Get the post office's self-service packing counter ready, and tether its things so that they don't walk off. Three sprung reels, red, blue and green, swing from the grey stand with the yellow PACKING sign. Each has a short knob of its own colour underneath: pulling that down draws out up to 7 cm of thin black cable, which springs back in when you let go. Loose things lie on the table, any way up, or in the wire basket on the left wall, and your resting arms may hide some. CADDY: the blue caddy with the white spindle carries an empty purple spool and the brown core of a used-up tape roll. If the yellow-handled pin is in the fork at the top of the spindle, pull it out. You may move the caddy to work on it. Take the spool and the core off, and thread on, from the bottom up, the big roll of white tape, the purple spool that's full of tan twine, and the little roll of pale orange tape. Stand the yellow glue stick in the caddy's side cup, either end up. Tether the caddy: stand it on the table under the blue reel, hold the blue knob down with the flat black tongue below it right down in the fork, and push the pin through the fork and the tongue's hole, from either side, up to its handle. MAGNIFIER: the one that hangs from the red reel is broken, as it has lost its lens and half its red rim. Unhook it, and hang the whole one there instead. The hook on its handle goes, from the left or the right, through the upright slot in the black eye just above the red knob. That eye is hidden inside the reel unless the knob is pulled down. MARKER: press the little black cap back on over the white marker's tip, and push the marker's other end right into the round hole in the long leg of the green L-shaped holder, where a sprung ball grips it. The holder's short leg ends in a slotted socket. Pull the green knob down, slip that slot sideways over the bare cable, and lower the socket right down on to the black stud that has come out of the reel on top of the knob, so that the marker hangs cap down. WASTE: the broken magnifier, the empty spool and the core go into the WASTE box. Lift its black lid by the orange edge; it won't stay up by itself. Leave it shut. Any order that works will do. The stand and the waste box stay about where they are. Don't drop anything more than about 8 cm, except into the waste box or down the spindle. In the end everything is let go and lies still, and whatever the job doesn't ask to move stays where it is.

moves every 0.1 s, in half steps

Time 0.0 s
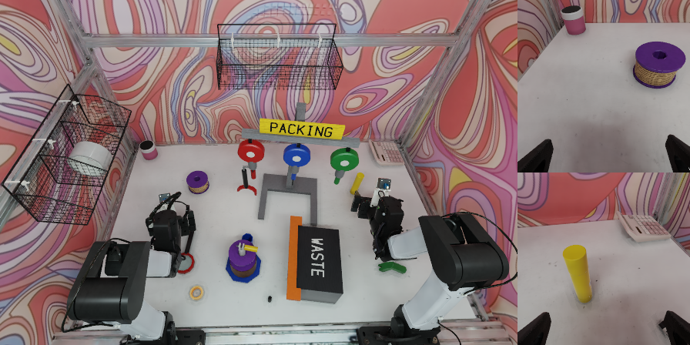C551 R597697392515533593599498484096 L433701376476545586597506523096

R495500484481498500500 L505500476479502501500
R492500467461498497500 L508498454460504498500
R493464457459496501500 L511460447457508498500
R495430456463494504500 L514428452460514496500
R491432442455490503500 L517428439451520492500
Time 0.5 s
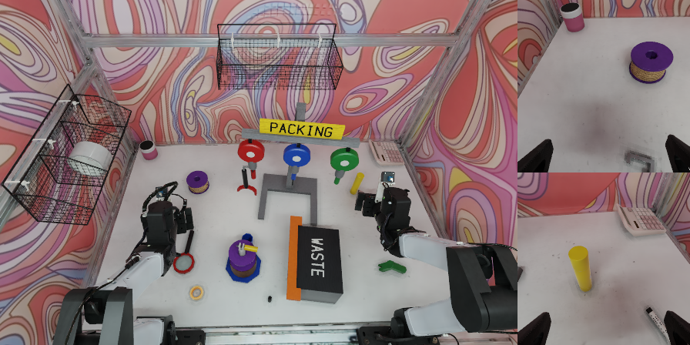C551 R597687387514546588599496486096 L434689371480555581598508519096

R490448424445486502500 L521440422439524492500
R485466404432482503500 L525450409428526489500
R486472390426482504500 L529454399421530488500
R483472385420482506500 L527442405425528486500
R481468381417482505500 L524428411430528488500
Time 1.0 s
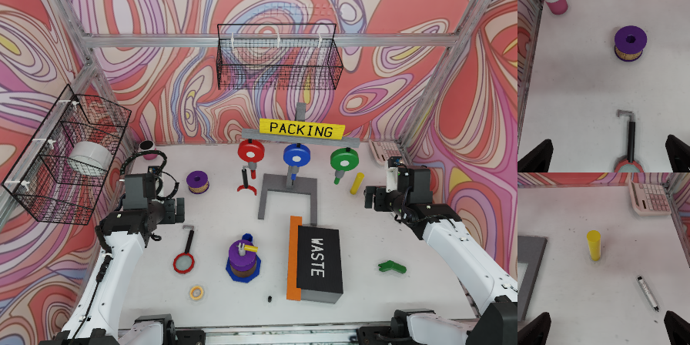C551 R594672375505571570600496497096 L436669363492578562600506505096

R482456390424482505500 L522432427440524489500
R484452398429484505500 L518436436447522489500
R488458412438486504500 L516454449458518492500
R490460424445488505500 L513462460466514494500
R492470440458490504500 L511478468476510495500
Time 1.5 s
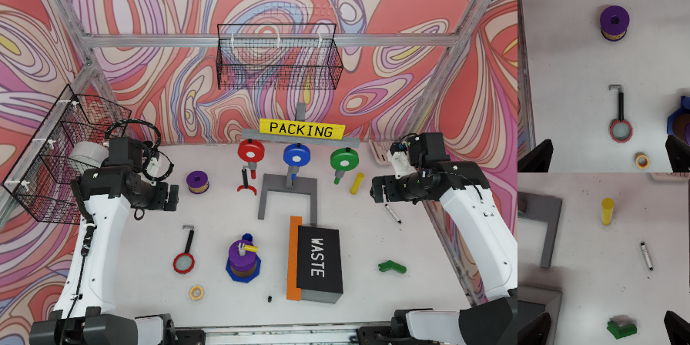C551 R592658366499589545600498506096 L437655358500590544600503494096

R490474452467492503500 L507484477485506495500
R492486463478494502500 L506494483491504496500
R495490473485496502500 L505496488494504497500
R496496477489498502500 L505496492496504498500
R497496483492498502500 L504494495
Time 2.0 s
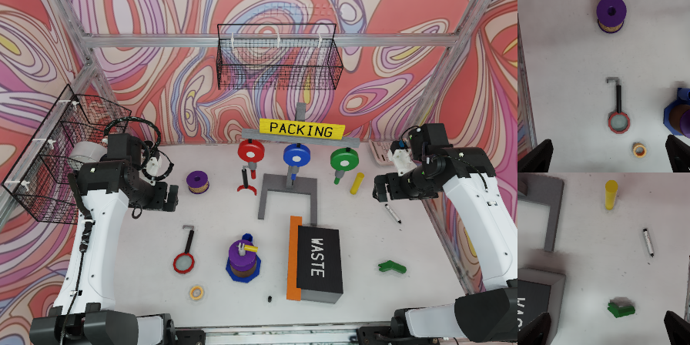C551 R591655363498593537600499508096 L438654356501592540600502493096

R495494487494498501500 L504494495
R496494489 L504494495
R497494490 L502494496
R497494490 L501498497
R498496492
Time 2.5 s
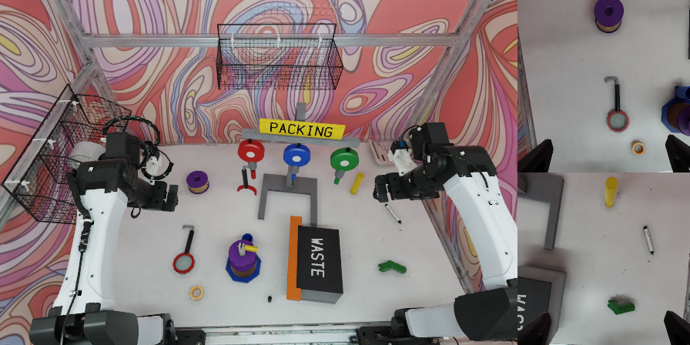C551 R591655362498593535600499508096 L438653356502592540600501492096

R497498495
R498502497
hold
hold
hold
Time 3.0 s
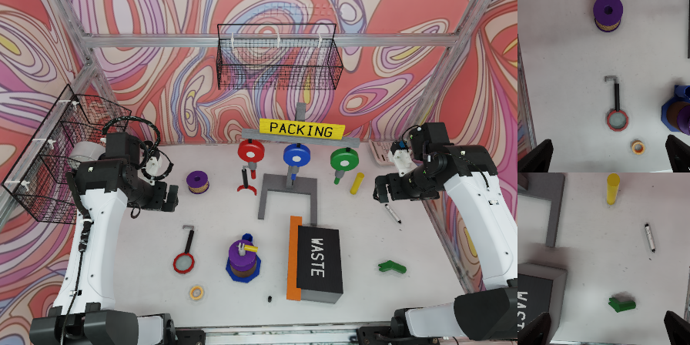C551 R591655361498594534600500508096 L438653356503592539600501491096

R470502497509484504460
R442504492518468508460
R406510479523452512465
R385508470524444514485
R370506472525440515492
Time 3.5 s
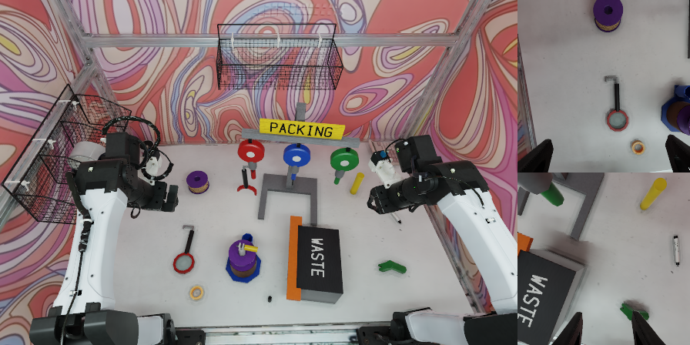C551 R577657356484591538595503532042 L438653356503592539600501491096

R362508475525438515500
R354514477524436516500
R351514479524436516500
R347518481522434517500
R347522481521434516500
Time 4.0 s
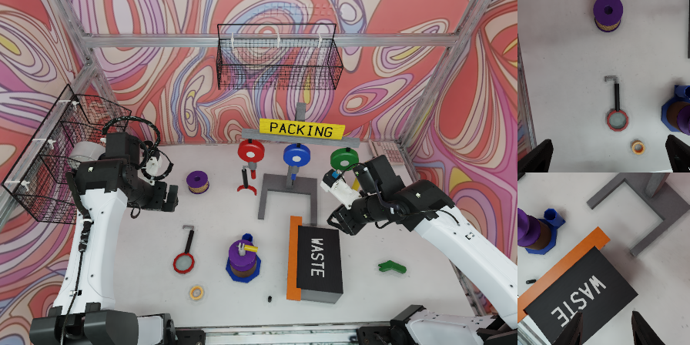C551 R552661349463586534574505567042 L438653356503592539600501491096

R348524478519434517500
R348526474519434517500
R355524467519436517500
R361524461517438518500
R374512468518446519500
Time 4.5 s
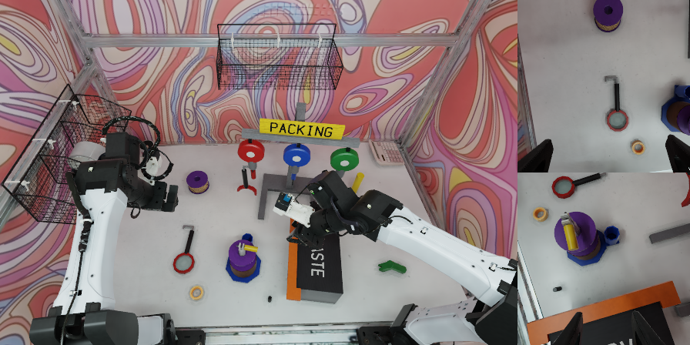C551 R524668341446582520538503592042 L438653356503592539600501491096

R384502473518456519500
R410512481514468515500
R430526483506478510500
R453526491503486505500
R468524493499492503500
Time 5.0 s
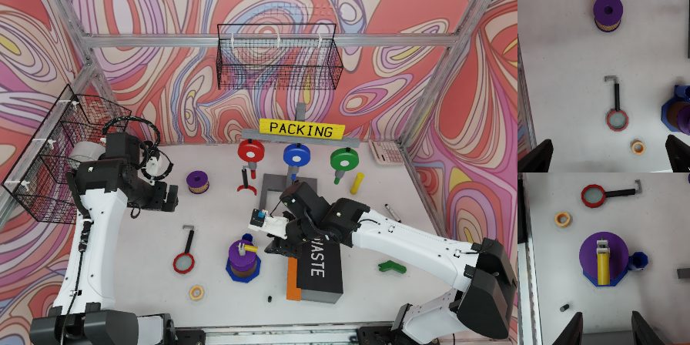C551 R509675336440580510518501598042 L438653356503592539600501491096

R479514496500496504500
R485504497501496506500
R486498496501498506500
R488500495501498506500
R491500496
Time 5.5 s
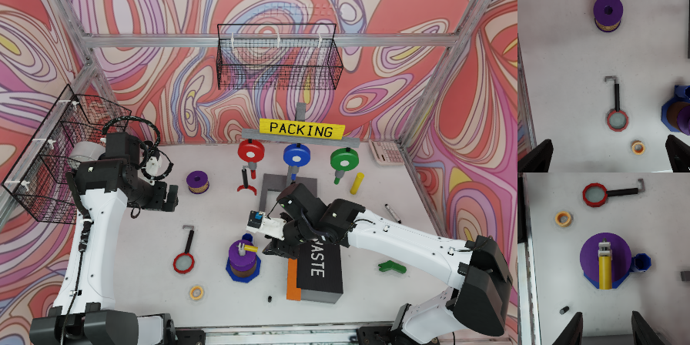C551 R507676336440580509517501599042 L438653356503592539600501491096

R491500496
R492502495
R495502496
hold
hold
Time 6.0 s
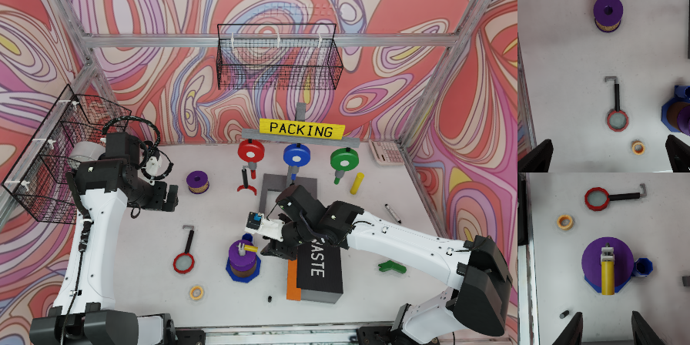C551 R506676335438578509516501599042 L438653356503592539600501491096

hold
hold
hold
R486496508508502509500
R471492517516504519500
R465510516514502515500
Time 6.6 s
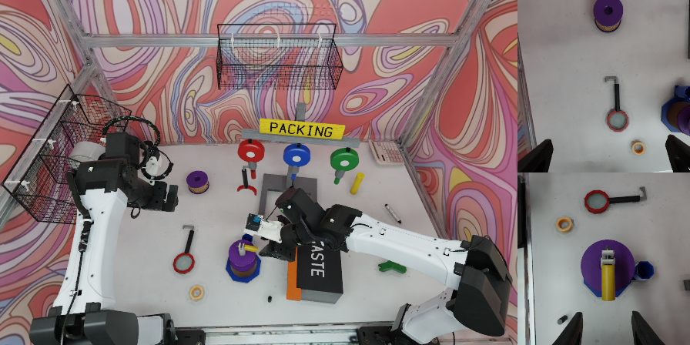C551 R504678335436576510515500599042 L438653356503592539600501491096

R463522515512502512500
R464524517509504507500
R468534517505504501500
R479532515503504498500
R488526514502504496500
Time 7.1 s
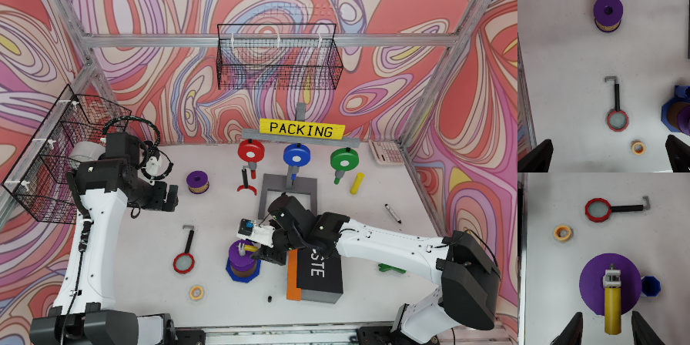C551 R499682336433573511514498599042 L438653356503592539600501491096

R494516513502504496500
R497512511502504496500
R497508511503504498500
R497506511503506498500
R499506510503504498460
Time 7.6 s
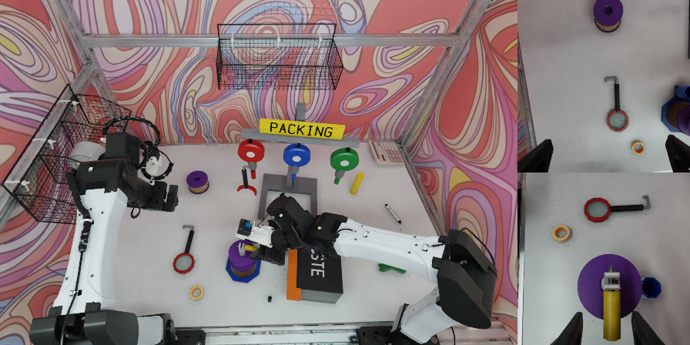C551 R498683336433573511514498599031 L438653356503592539600501491096

R499508510502504496460
R501508509502504496481
R500508504501502497487
R500508504501502497487
R500508504501502497488
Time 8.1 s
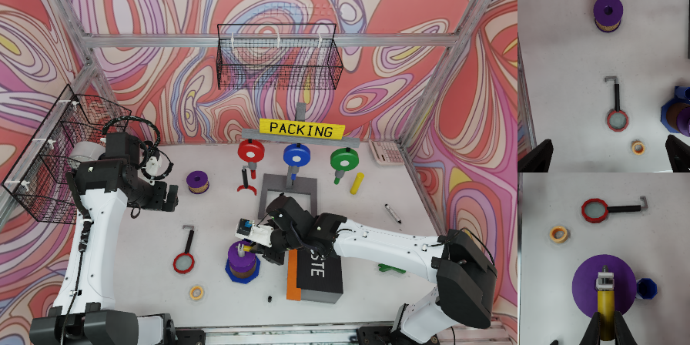C551 R498683337433573512515497599013 L438653356503592539600501491096

R518504503502500499490
R533500501502496499490
R547502500502498499490
R556506497500500496490
R563506493497504495490
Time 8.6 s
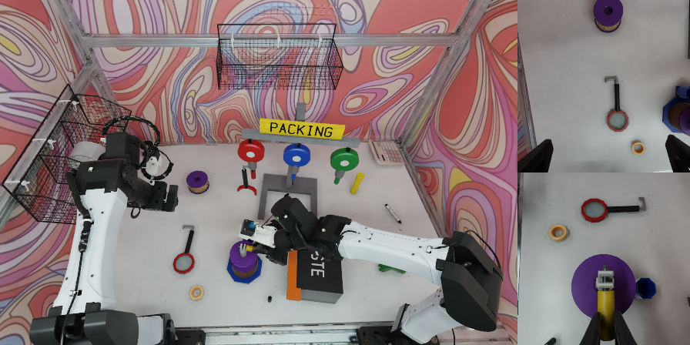C551 R501683337432572513515496599013 L438653356503592539600501491096

R563508493497504495490
R552510490496502493490
R542512489496500493490
R532510491495500491490
R531510489496500493490
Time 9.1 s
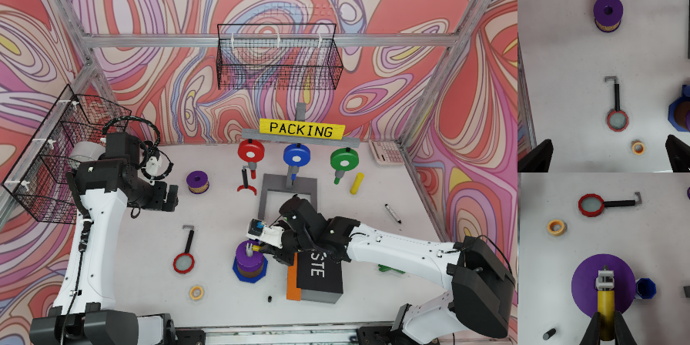C551 R504683337432571515517496598013 L438653356503592539600501491096

R530510492495500491490
R532510491495500491490
R529510490495500491490
R527510491496500493490
R521510492496498493490
R512510493
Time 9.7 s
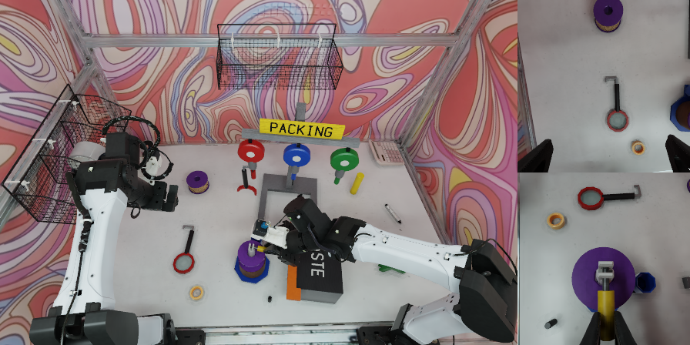C551 R508683336433573515517496598013 L438653356503592539600501491096

R503510494
R501508495
R501508495
R501508495
R501508495
R501508495
R500506496
R501506497
R498506497
R498506497
R499506498
R499504498
R496502498499500491490
R496500498499500482490
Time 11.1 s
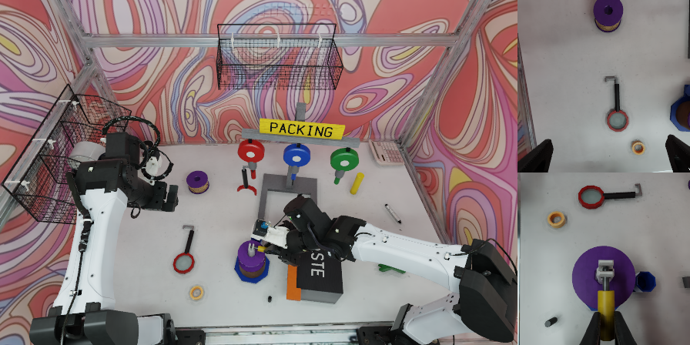C551 R508683336434574514517497599013 L438653356503592539600501492096

R497492502499500482490
R498490501501500486490
R500494500501500490490
R502496496503500494490
R499496498
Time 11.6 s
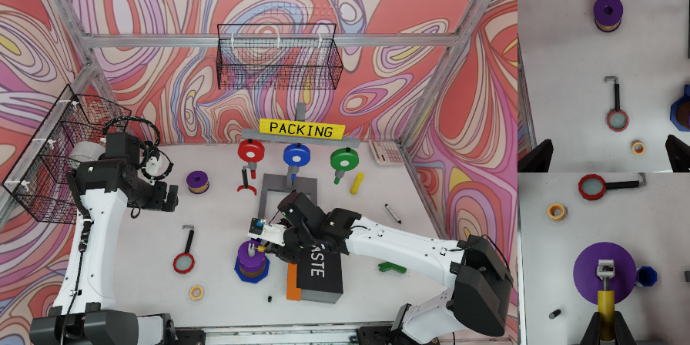C551 R508683336440579511516498599013 L438653356503592539600501492096

R498494501
R498494501
R498494501
R498494501
R498494501
R498496501
R498496501
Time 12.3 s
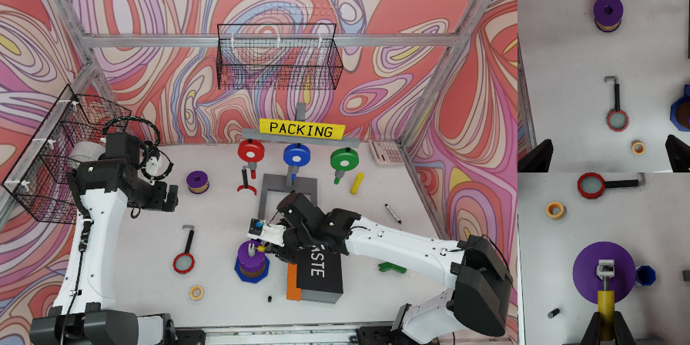C551 R508683336441580513516497599013 L438653356503592539600501492096

R498496501
R497496499
R497496499
R498496501
R498496501
R498496501
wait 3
R517500497497500499490
R535504496
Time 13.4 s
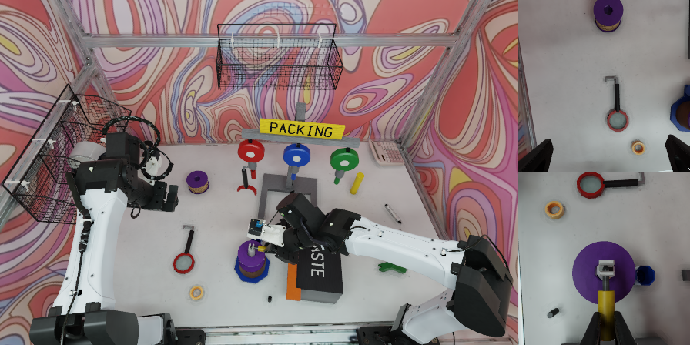C551 R508682336441580513516496599013 L438653356503592539600501492096

R538498498
R538492498498500501490
R522488501
R499470510505500513490
R488460514508500518490
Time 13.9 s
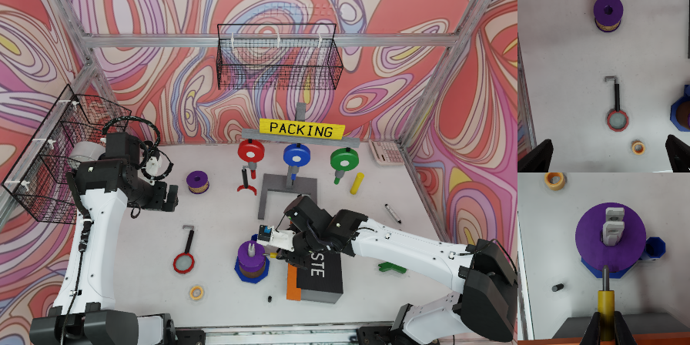C551 R516686333449585509516499599013 L438653356503592539600501492096

R482460517509500520490
R482462517509500520490
R481464518509500520490
R481464518509500520490
R479466519508500518490
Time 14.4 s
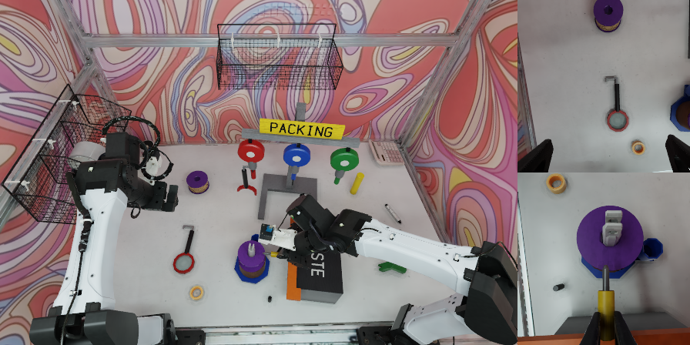C551 R517684334446584510516499599013 L438653356503592539600501492096

R480472517509500515490
R484482512507500512490
R486488508505500509490
R493494504
R498498504
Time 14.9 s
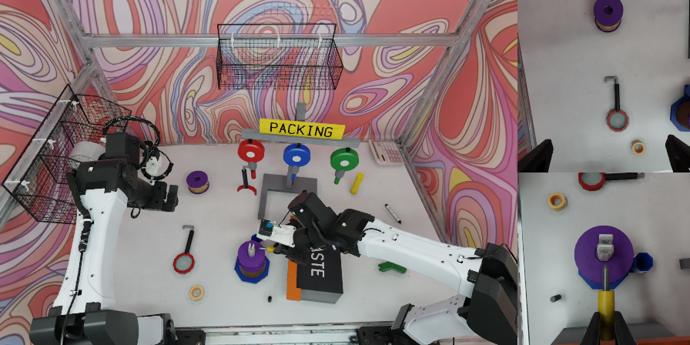C551 R514681335441580512516496599013 L438653356503592539600501492096

hold
hold
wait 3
R543498502495524491490
R583494507490548487490
R620482510491562489490
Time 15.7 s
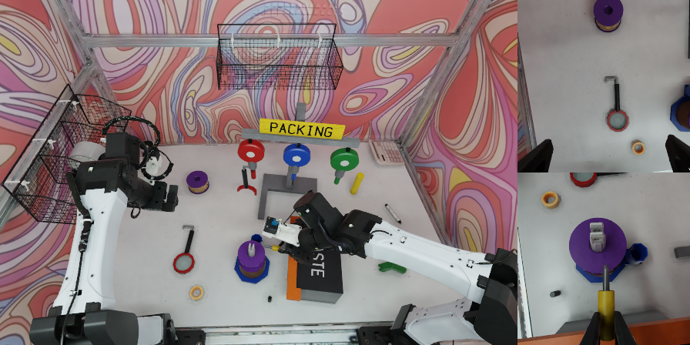C551 R517681336442580515522497597013 L438653356503592539600501492096

R637472516493568492490
R642478528497570495490
R641488535495570496490
R638508549495572496490
R634518558496572498490
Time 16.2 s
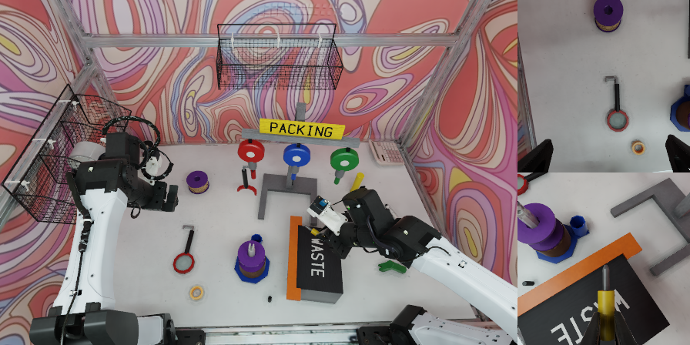C551 R546673343453578542565498576013 L438653356503592539600501492096

R626534576500572500490
R620540594504574502490
R615548604506574503490
R609550610509572504490
R601562608509570504490
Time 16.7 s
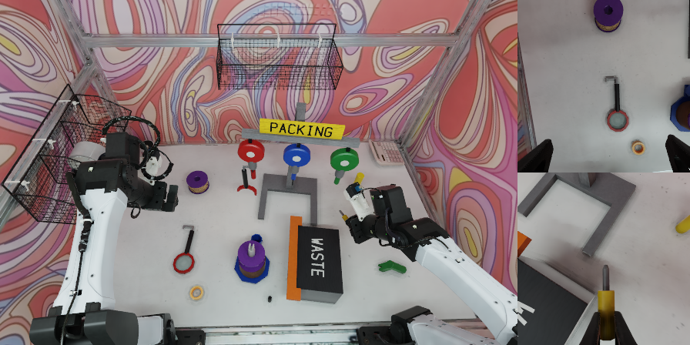C551 R568682357475579556591500542013 L438653356503592539600501492096

R595570606508568502490
R581580598505560501490
R574586593504556500490
R555578577504544500490
R540570564506534499490
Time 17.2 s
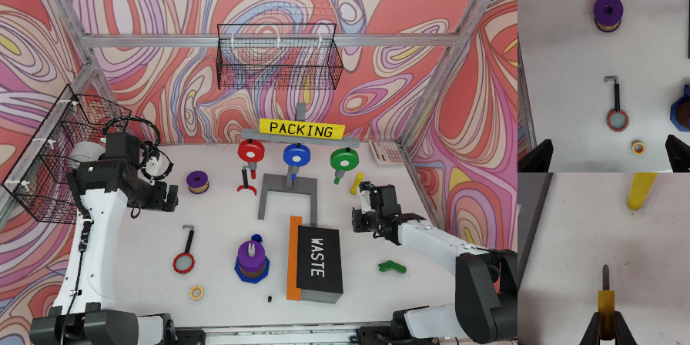C551 R583703372495582556600501508013 L438653356503592539600501492096

R527560538505522497490
R521560516500514496490
R512546500498506497490
R504530495498500497490
R502514499
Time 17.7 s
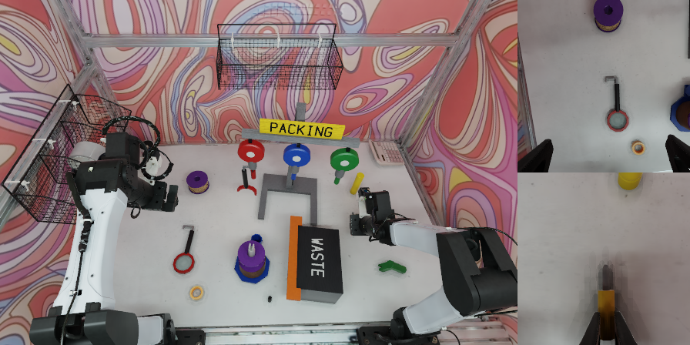C551 R585713373498584555600501502013 L438653356503592539600501492096

R502508503
R502508503
R504508502
R503508501
R503510501
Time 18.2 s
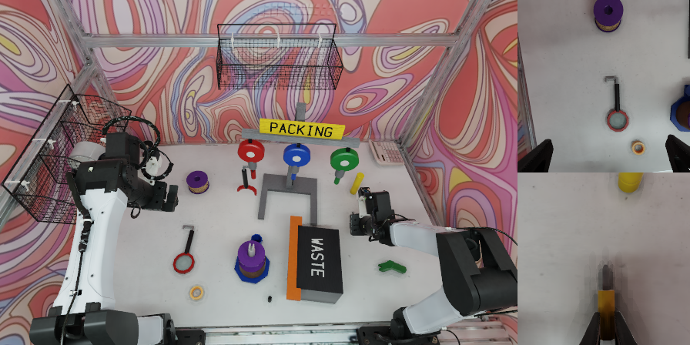C551 R585713374498583556600501502013 L438653356503592539600501492096

R504510500
R504508500
R503502501
hold
hold
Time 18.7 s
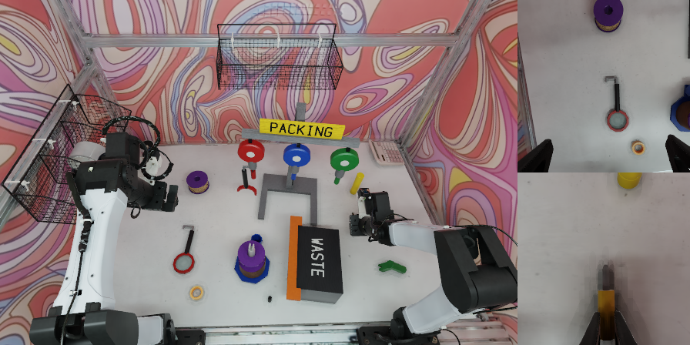C551 R586714374499584555600500502013 L438653356503592539600501492096

hold
hold
hold
hold
R500500500498500501523 L531490533525516492460
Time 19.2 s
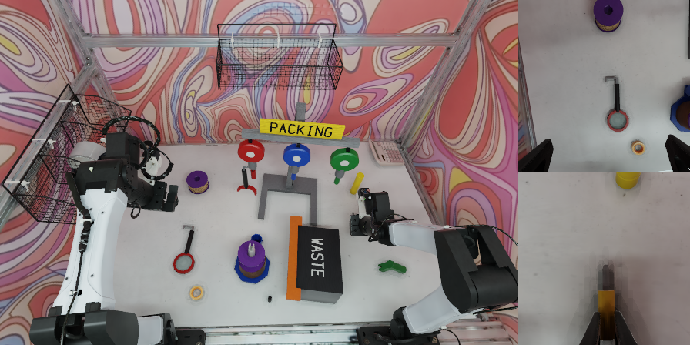C551 R586714374499584555600500501015 L438654356503592540600501491087

R500500500498500501523 L560482567551534484460
R492478491497498499518 L580484573566546477464
R485458483496496500500 L591476572573552473484
R489444477 L595472567577554473492
R489432481 L598470568579556472500
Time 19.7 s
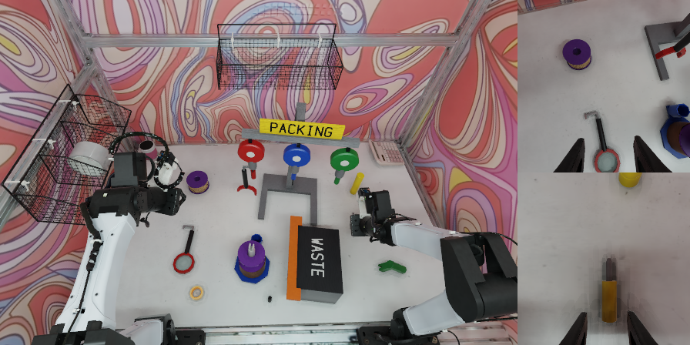C551 R585710372499584554600499503035 L450659364525576560595493470042

R494438478 L600466564581556473500
R496446474 L601460561583558472500
R493440476501502502500 L600462555580556471500
R486430480508502505500 L598466551577554469500
R462418476519498509500 L593470543573552471500
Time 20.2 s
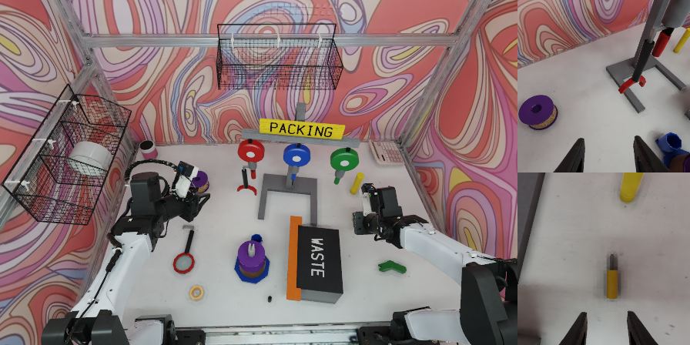C551 R584700368498582557600500504035 L465667372555546570581492442042

R441412470529492510500 L589476533569552471500
R406388483547484516500 L576486527557544475500
R388378494557480522500 L565494524548536479500
R369384510562478526500 L559490530537526485500
R358390519564476530500 L559484537530520492500
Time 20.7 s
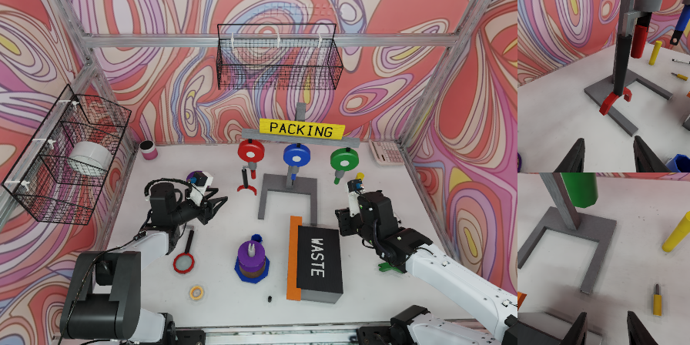C551 R561680366478561576597505523035 L477677378572527564567493426042

R353402522566472529500 L550472533525516495500
R352402525567472528500 L538466529521512497500
R356410527567472528500 L522458522520508495500
R356410524568470529500 L515460514517506497500
R354410524568468532500 L512466509514506496500
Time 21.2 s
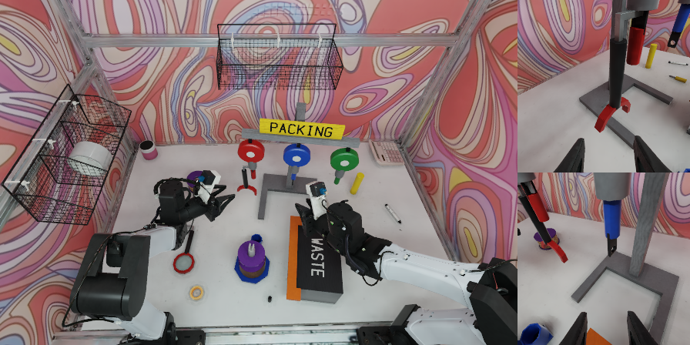C551 R531674369454532583588504547035 L481678381575524562564496423042

R347404521566464533500 L512468509512506497500
R360416518557468529500 L512468509512506497500
R373420517549472527500 L511468507512506497500
R407420527540482525500 L510474506510506497500
R431432541531492521500 L508484502506504499500
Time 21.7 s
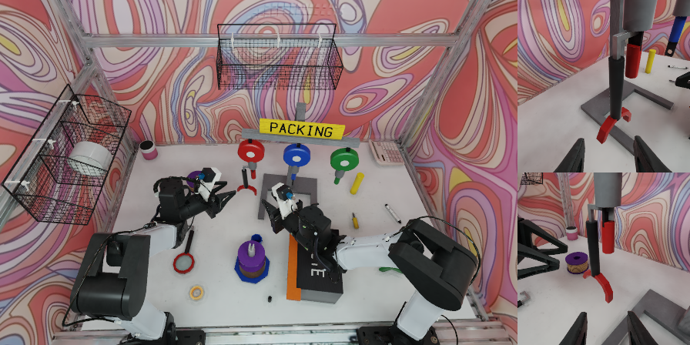C551 R508674374440512579579497561035 L482674382576520562563499422042

R462450538519498517500 L504492500
R482468532509500515500
R493474516505498513500
R495472512504498511500
R496466509505498513500
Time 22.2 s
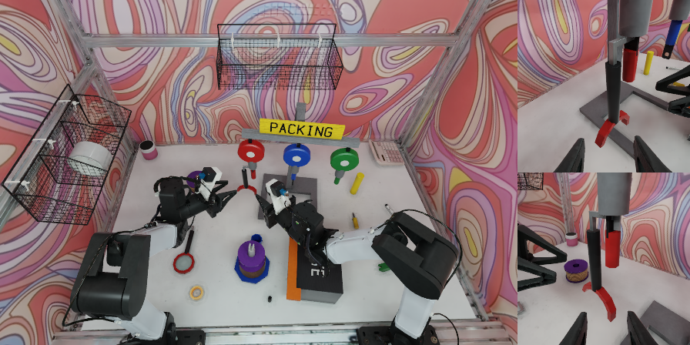C551 R505674378440509579579497561035 L483674382577519561562500422042

R494464506505498513500
R494464506505498513500
R494464506507498512500
R496468505506498510500
R498478504504498507500
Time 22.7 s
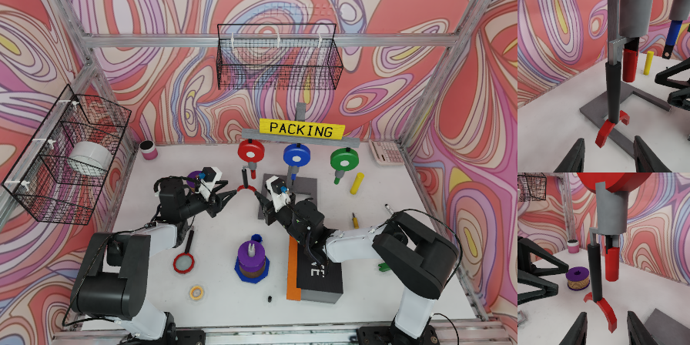C551 R504671378439505579579499561035 L483674382577519561562500422042

R498490501
R500496500
hold
hold
hold
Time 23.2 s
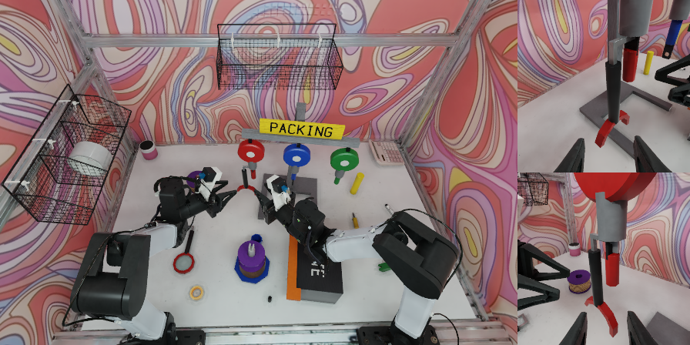C551 R504670378438503579579499562035 L483674382577519561562499422042

hold
R496494514 L514504512502496499500
R492486526496500498500 L529508522503494498500
R484484535 L545514529
R478498538495500496500 L545520534500496500500
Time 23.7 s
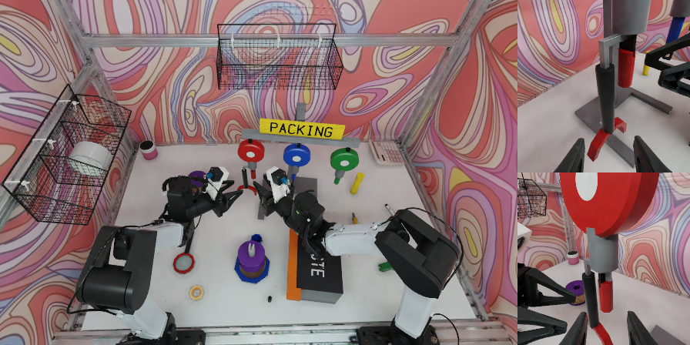C551 R503663383439499579579500561035 L488676383577520560561499421042

R475518533493500492500 L538514533
R475534529492500491500 L532506535
R482536520492498491500 L523506528503496498500
R486528515493500492500 L517508520
R493524509494500494500 L508506514
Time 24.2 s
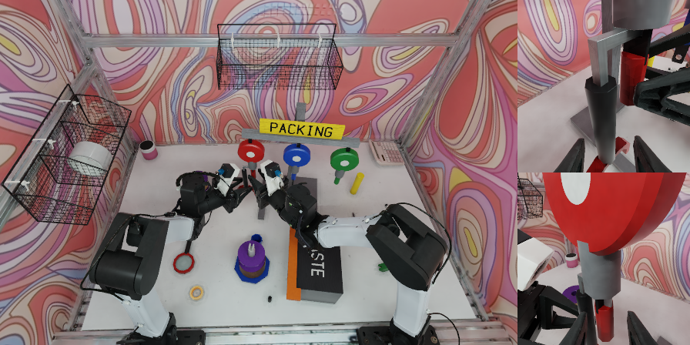C551 R499664388439500579579500561035 L494678388577520560561499421042

R496520505494500494500 L503502510
R497522502494500494500 L502500508
R497522502494500494500 L500500507
R497522502494500494500 L501502506
R497522502494500494500 L501502506
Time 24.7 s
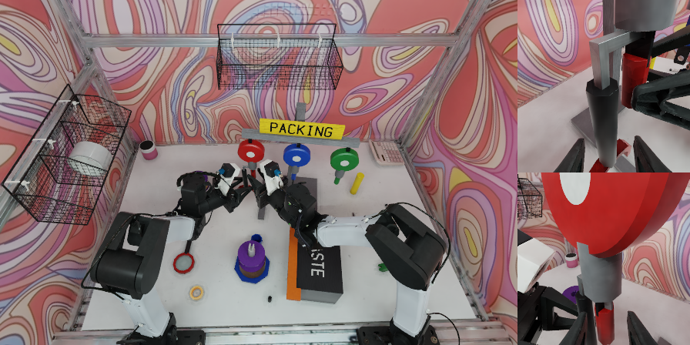C551 R499664388439500579579500561035 L495677388577520561562499422042

R498520501494500494500 L501502506
R498516501495500496500
R500508500498500497472 L499498503500500500460
R500502500499500498472 L500498500501500502460
R500500500500500500487 L500500500500502500481
